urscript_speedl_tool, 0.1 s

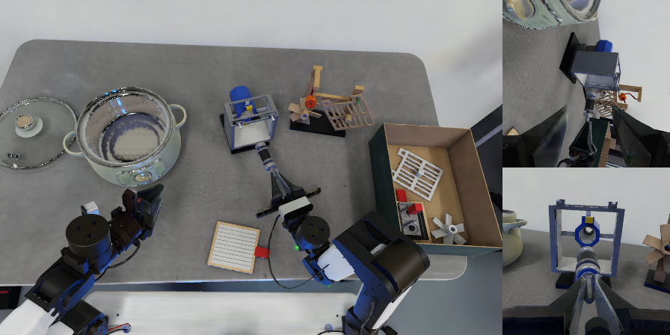R 104 748 330, -38 2 92, 92 0 38, 9. L -157 665 243, 47 35 81, 16 -93 32, 42. Camera 852, 5 90 43, 100 -6 0

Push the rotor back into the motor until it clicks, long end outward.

speedl(in_tool([-0.009, 0.000, 0.094, -0.04, -0.04, 0.00]), a=5) # right
rq_move(255) # right
speedl(in_tool([-0.005, 0.002, 0.002, 0.00, 0.00, 0.00]), a=5) # left
rq_move(127) # left
